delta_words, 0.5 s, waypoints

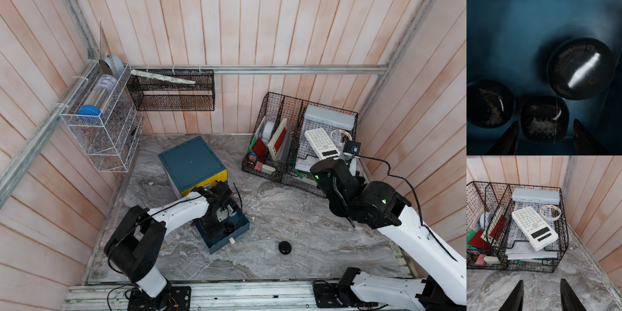R 303 541 386, 33 43 84, 93 -4 -35, 38. L -83 857 328, 1 100 1, 55 1 -83, 56. Camera 888, 0 78 63, 100 0 0

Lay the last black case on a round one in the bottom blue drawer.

R left 1 up 4 ccw 1 tipleft 1 open 1 L right 3 up 54 near 16 tipnear 3 cw 4 close 1
